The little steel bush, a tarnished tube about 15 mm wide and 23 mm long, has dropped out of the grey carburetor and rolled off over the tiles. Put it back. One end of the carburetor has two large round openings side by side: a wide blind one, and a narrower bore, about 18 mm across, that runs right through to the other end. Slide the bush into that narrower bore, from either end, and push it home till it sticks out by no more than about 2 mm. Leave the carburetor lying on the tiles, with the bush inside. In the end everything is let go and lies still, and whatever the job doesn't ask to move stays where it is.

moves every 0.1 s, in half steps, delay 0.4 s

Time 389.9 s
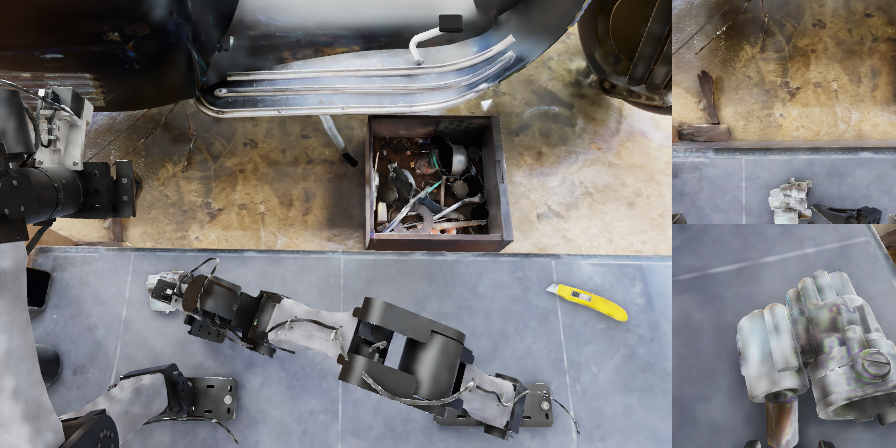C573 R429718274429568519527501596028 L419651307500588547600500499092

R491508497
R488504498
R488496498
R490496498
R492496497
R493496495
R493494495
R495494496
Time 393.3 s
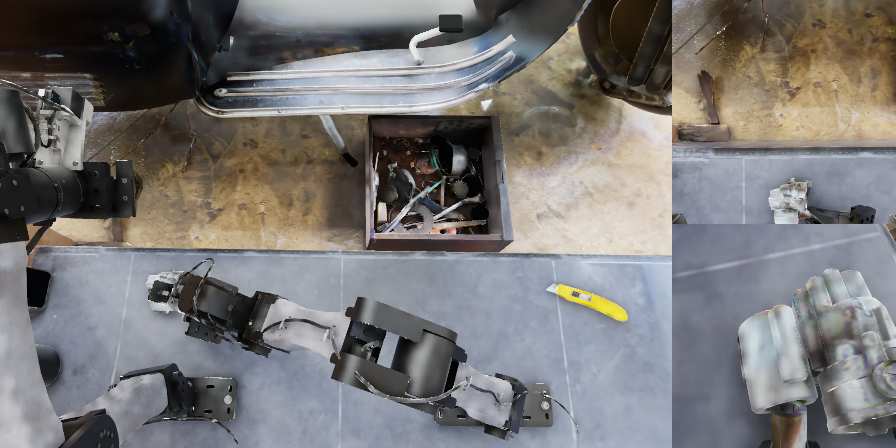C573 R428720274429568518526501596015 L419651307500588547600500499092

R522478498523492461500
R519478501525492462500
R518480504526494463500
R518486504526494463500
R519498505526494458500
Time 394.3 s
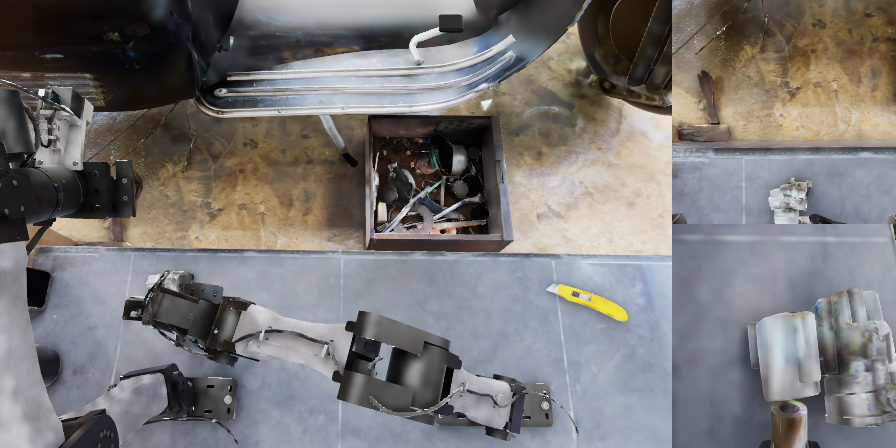C573 R428715272449582528514476596015 L419651307500588547600500499092

R523502506510500484500
R514498507508502490500
R511496506507502492500
R509496505505502493500
R506498502504500495500
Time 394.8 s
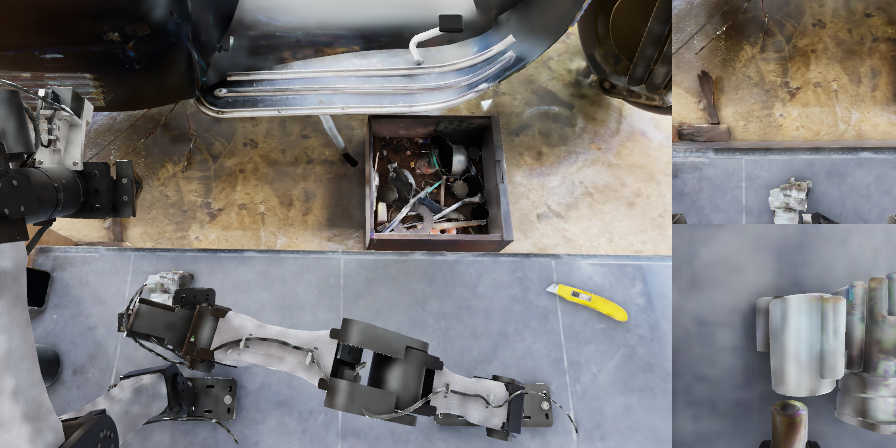C573 R430718272463587534504465594015 L419651307500588547600500499092

hold
hold
hold
hold
hold
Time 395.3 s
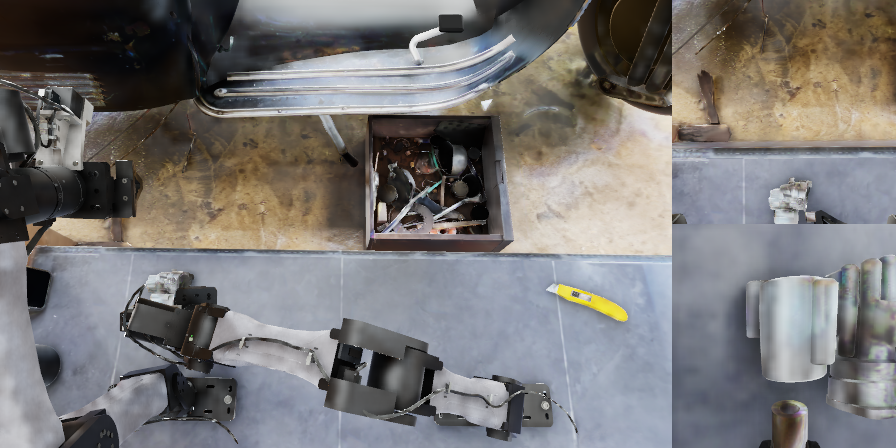C573 R431717273466587536504463593015 L419651307500588547600500499092

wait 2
R492498504500502500500
R487500506499504497500
R483500505
R488502504
R499504502
R504504500
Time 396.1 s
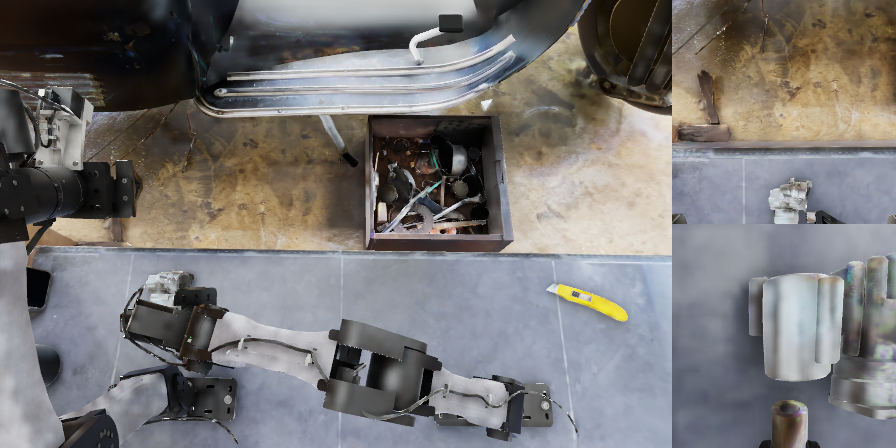C573 R431717273467587537503462592015 L419651307500588547600500499092

R507502498
R504502500
hold
hold
hold
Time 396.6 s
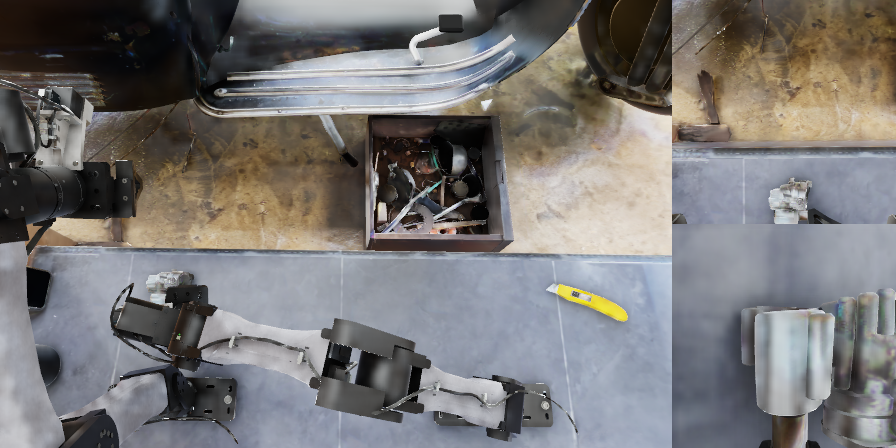C573 R428717274468587537503462592015 L419651307500588547600500499092

R498500499
R496500500
R491500501
R490500498
R492502499
R492502497
R494502498
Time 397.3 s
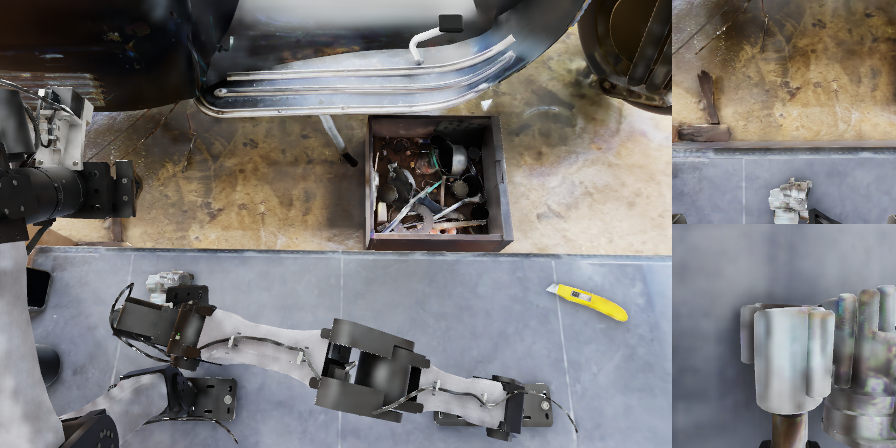C573 R428717274469587537503462593015 L419651307500588547600500499092

hold
hold
hold
hold
hold
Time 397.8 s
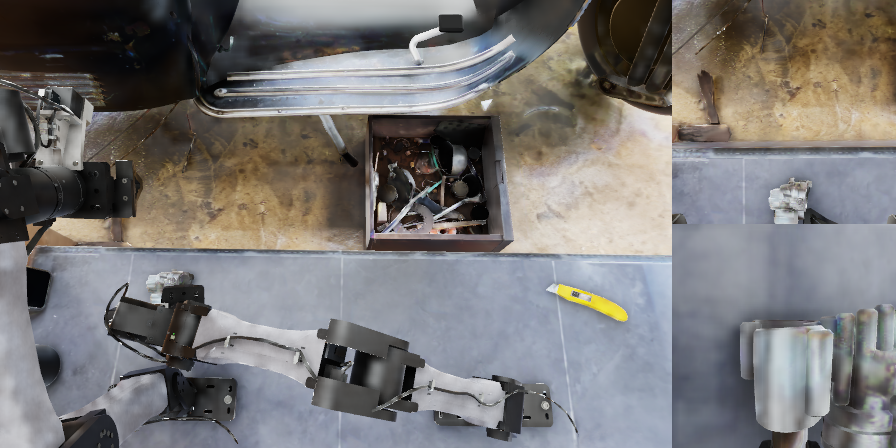C573 R427717274469587537503462593015 L419651307500588547600500499092

R496500500
R494500500
R491500501
R492500499
R492502499
R494502500
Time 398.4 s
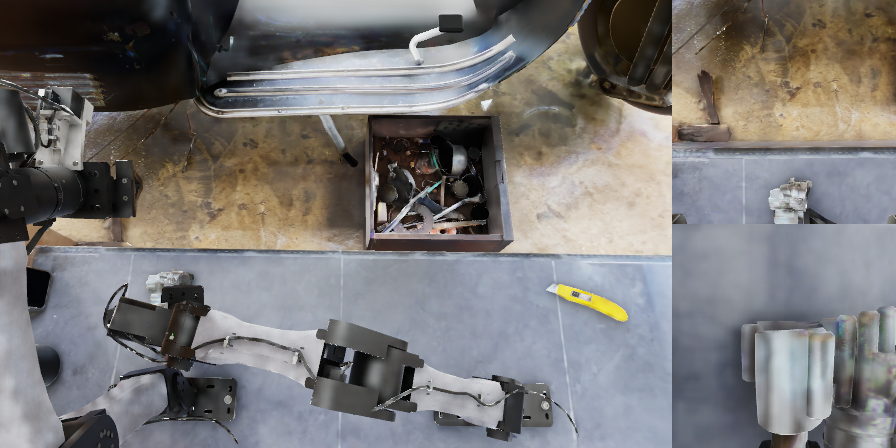C573 R426718274469588537504462593015 L419651307500588547600500499092

hold
hold
hold
hold
R498498499500498500514
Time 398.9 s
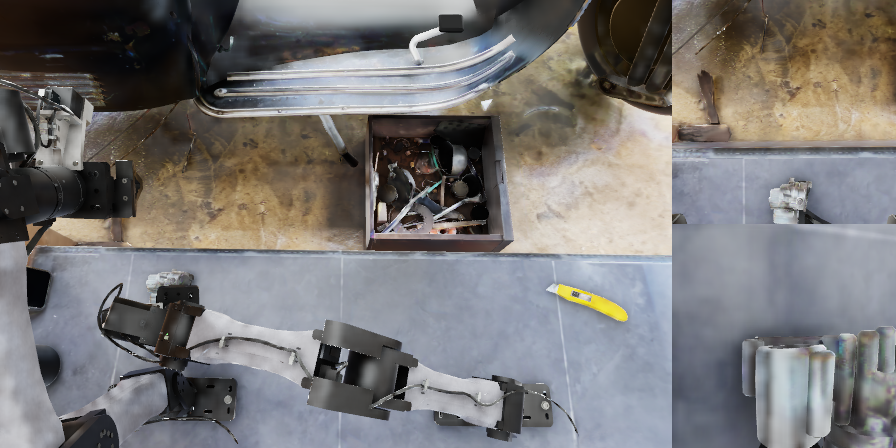C573 R424718274469588537504462593015 L419651307500588547600500499092

hold
hold
R500502500500500500491
R500502500500500500490
R500502500500500500494
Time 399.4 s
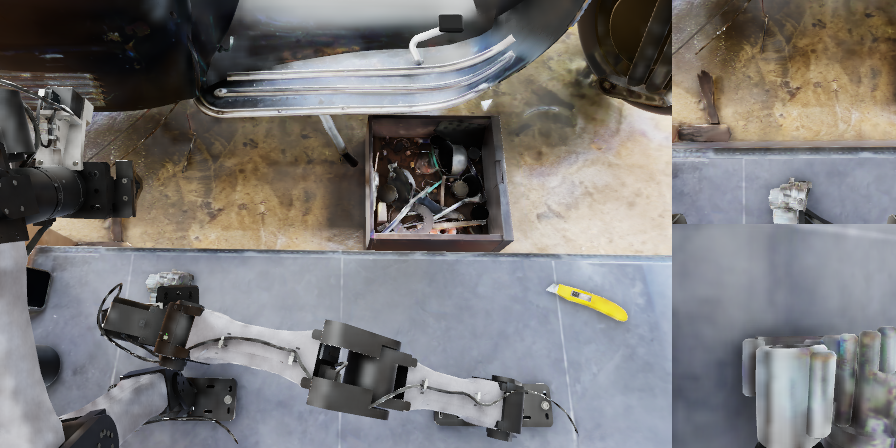C573 R424718274469588537504462593023 L419651307500588547600500499092

hold
hold
hold
R502500501
R504498501
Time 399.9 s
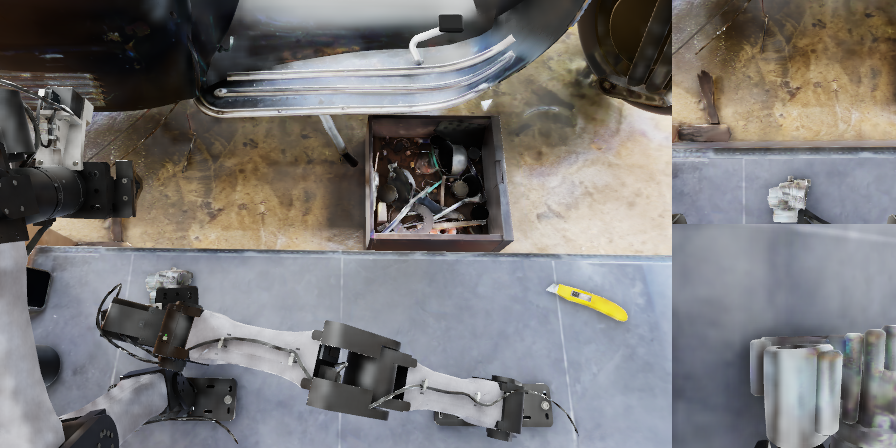C573 R424718273469588537504462593019 L419651307500588547600500499092

R507496498
R510494497
R514492497
R517490495
R519484494499498502500
R521480491499496504500
R516468491500494513500
R515466493499492519500
R510468495499488527500
R501470496498484533500
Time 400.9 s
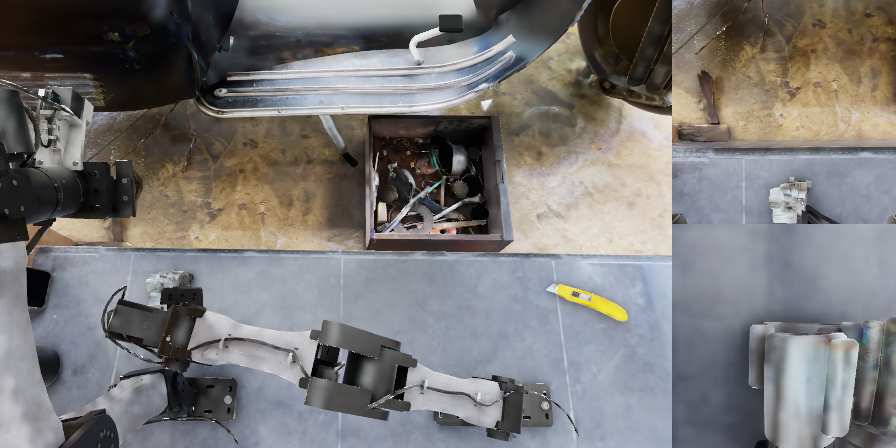C573 R426720274471588538504461592019 L419651307500588547600500499092

R492470497499482538500
R489472502499480538500
R488476504499480538500
R488478504500482536500
R487480506499484532500
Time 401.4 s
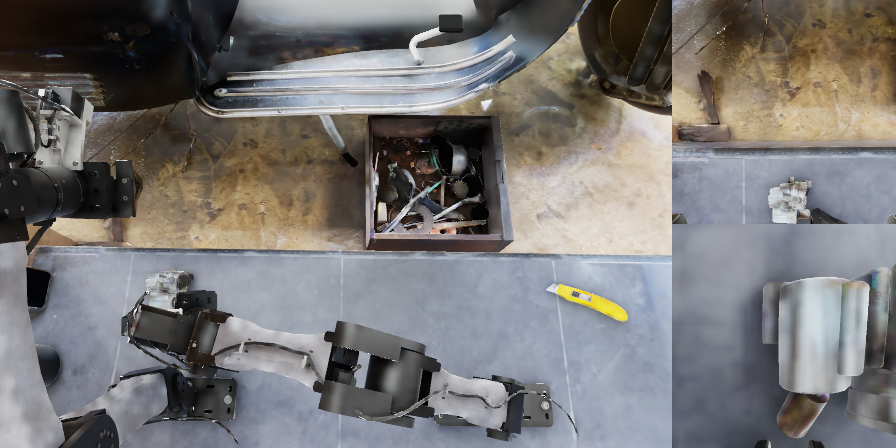C573 R430720272462584538504461592019 L419651307500588547600500499092

R488484504501486526500
R493484502499488519500
R498484499500490513500
R503484499499492508500
R504486500498492506500
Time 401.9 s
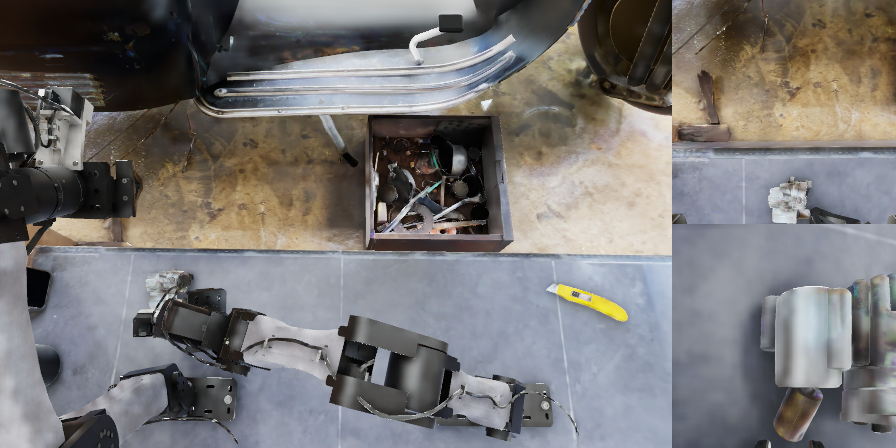C573 R429720273445576535505461592019 L419651307500588547600500499092

R504486500499492504500
R504486500499494504500
R504486500
R503486499
R498486499
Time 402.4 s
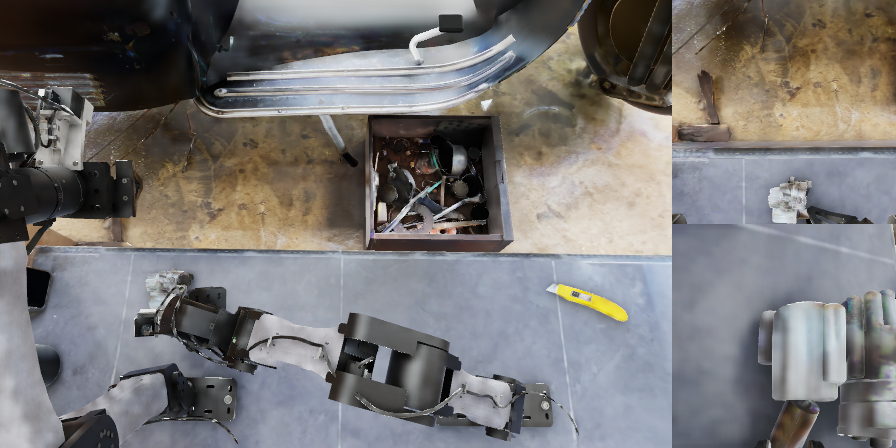C573 R428720273440572533504462592019 L419651307500588547600500499092

R496486500
R495486502
R497488501
R497490501
R497494501
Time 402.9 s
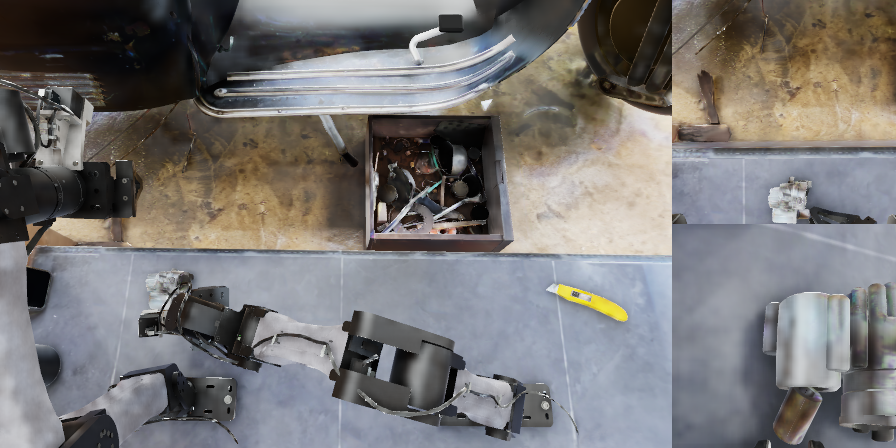C573 R429720273439573531502462593018 L419651307500588547600500499092

hold
hold
hold
R502498501497504503510
R503496499493506506510
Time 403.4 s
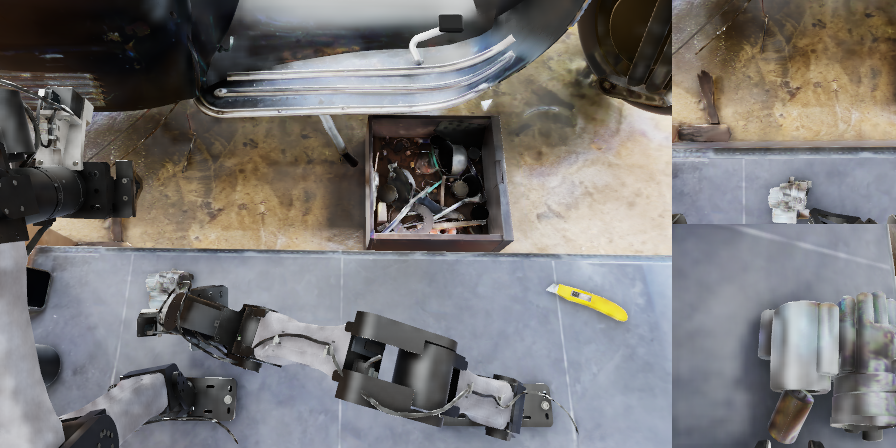C573 R429718273438572531503462593018 L419651307500588547600500499092

R504496500487508512506
R503494499480512518500
R498494499476516525500
R491490501473520533500
R485488499470520536500
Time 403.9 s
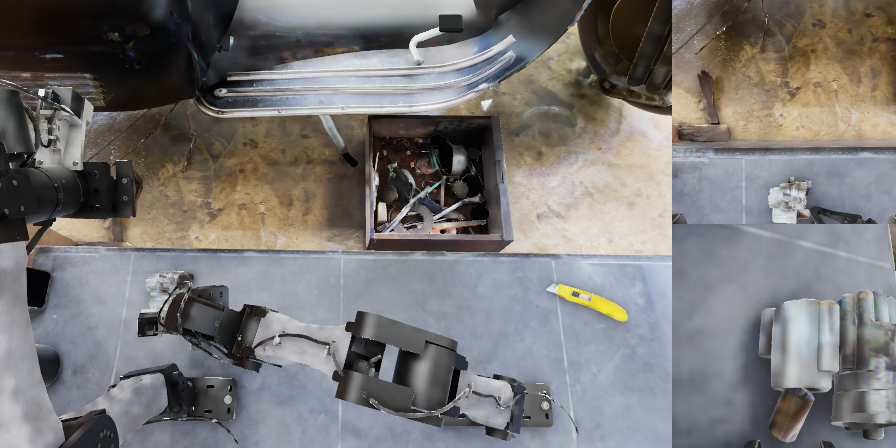C573 R430718273438572531503463593027 L419651307500588547600500499092

R484486498469520538500
R481486499469520538500
R481486499469520538500
R481488499472520536500
R481492499473518533500
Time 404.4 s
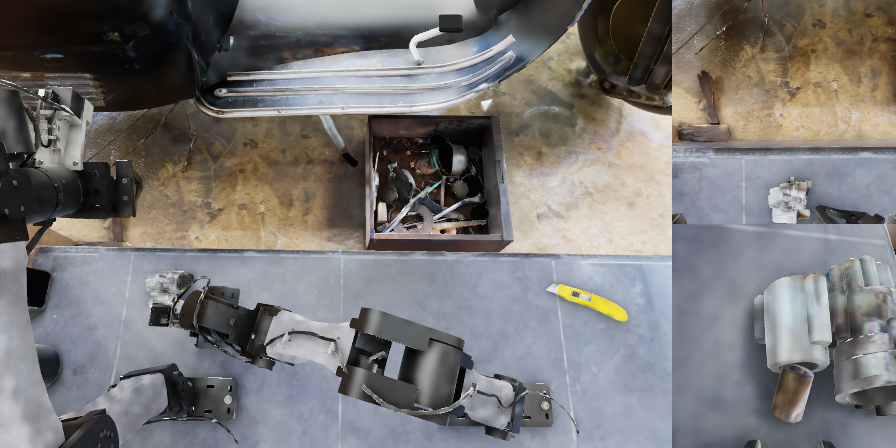C573 R431720272433569528515476596027 L419651307500588547600500499092

R483494500480512525500
R487498501487508519500
R491504501491506512500
R496510500493504506500
R498512499494502504500
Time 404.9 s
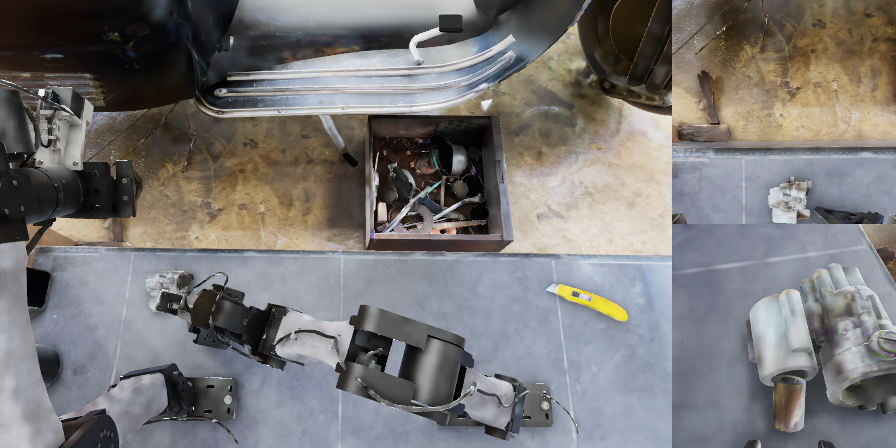C573 R430718272425561525528494596027 L419651307500588547600500499092

R498514499494502504500
R498514499
R500516500
R502518501
R504522500
